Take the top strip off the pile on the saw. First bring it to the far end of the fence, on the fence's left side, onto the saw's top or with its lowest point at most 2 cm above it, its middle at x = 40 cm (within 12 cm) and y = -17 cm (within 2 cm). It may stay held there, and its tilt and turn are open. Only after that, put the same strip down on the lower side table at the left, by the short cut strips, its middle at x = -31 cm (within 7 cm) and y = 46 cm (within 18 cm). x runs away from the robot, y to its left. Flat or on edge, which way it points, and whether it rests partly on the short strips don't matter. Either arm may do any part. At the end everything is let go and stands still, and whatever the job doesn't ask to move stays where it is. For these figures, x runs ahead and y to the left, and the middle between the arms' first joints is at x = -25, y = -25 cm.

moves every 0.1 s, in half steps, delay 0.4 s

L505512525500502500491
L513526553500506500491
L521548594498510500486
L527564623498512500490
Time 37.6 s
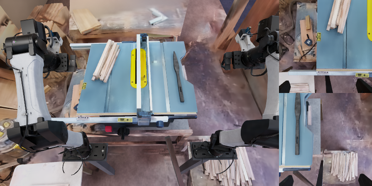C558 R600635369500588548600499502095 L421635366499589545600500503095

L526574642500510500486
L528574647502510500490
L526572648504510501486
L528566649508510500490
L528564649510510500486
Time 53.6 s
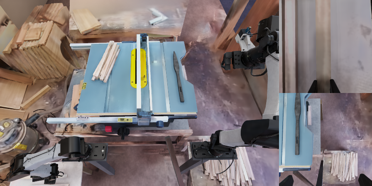C558 R600635369500588548600499502095 L344821279455589498497500600019

L513514505501500494490
L513510505501500494490
L511508504
L511508504
L511508504
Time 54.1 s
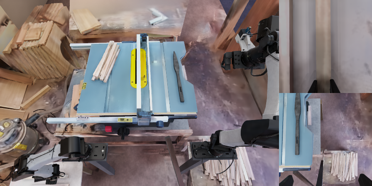C558 R600635369500588548600499502095 L344825279455589498497500600019

L509508504
L507506503
L506504501
hold
hold
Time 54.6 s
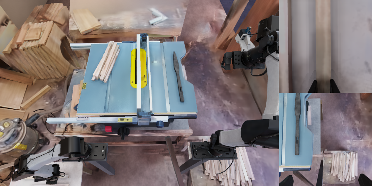C558 R600635369500588548600499502095 L345825279457590499497500600019

L500500498500500500525
L500500498500500500525
L500500498500500500519
hold
hold
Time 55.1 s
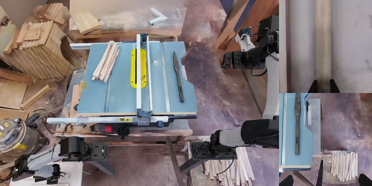C558 R600635369500588548600499502095 L346826279457591499497500600022

hold
L500482500
L502464502
L504432499
L484396493497500507500
L463374487497500515500
L454368483494500522500
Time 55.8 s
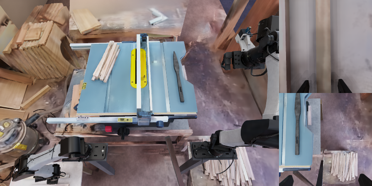C558 R600635369500588548600499502095 L351825281462592500497499600042

L458388484494500520540
L471408486495500517540
L479442486496500513533
L477464486498500511514
L469474486498500511507
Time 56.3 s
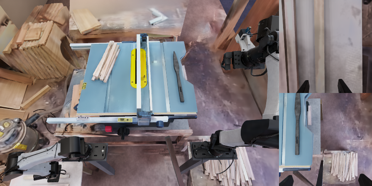C558 R600635369500588548600499502095 L354808281462592500497499600061

L467476486498500511500
L465476489498500511500
L465476489498500511500
L467478488498500511500
L478484492499500506500
